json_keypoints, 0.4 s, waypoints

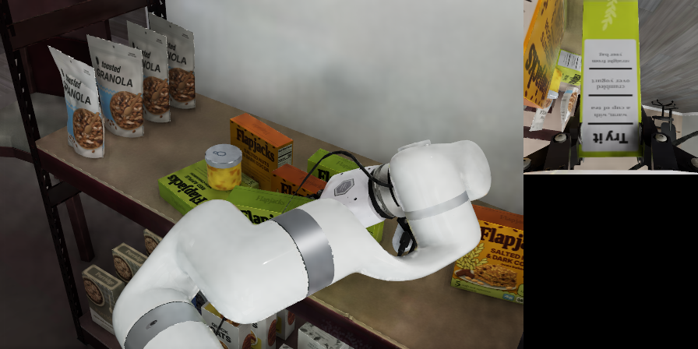R 419 73 161, -9 81 -58, -96 -22 -16, 40. Camera -213 -326 744, 66 50 -56, 60 -80 0
{"arm": {"points": [429.8, -23.9, 230.4, 447.5, 79.9, 165.5, 390.1, 66.7, 156.2]}}

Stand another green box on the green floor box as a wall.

{"arm": {"points": [390.7, 83.4, 300.8, 378.0, 165.9, 214.0, 366.3, 152.3, 205.1]}}
